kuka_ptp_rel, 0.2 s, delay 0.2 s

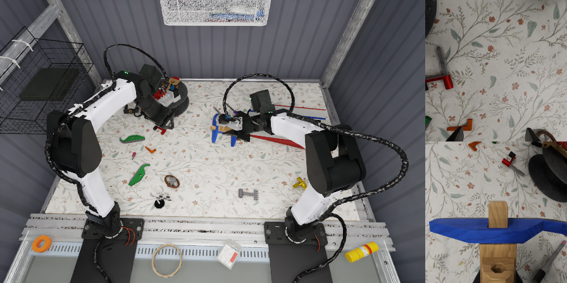R joints 20 94 58 -17 -39 -65, 338 -73 118, 24 74 -62, 94 -2 33, 22. L joints -18 103 89 -64 14 17, 353 151 137, 13 -28 -95, -60 -78 15, 55. Camera -189 -47 818, 56 3 -83, 3 -100 -1

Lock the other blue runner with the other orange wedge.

R: GRIP(0.0)
L: PTP_REL {A1 0.69, A2 0.28, A3 -3.01, A4 0.73, A5 -2.54, A6 2.55}
L: GRIP(55.3)
